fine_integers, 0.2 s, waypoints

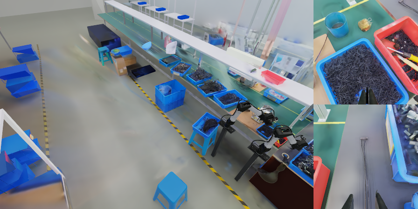R 368 -416 95, 82 1 -57, 0 -100 -1, 25. L 346 -98 140, 59 -41 -70, -55 -84 2, 2. Camera -1525 -410 1645, 40 62 -67, 84 -54 0
36769,-41594,9500,-27765,136,-14444,2469,34632,-9750,13955,25801,-7562,10793,209

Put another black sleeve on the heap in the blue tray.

36779,-41591,9478,-27769,133,-14437,2468,37986,-10227,6910,26866,-5960,11214,0
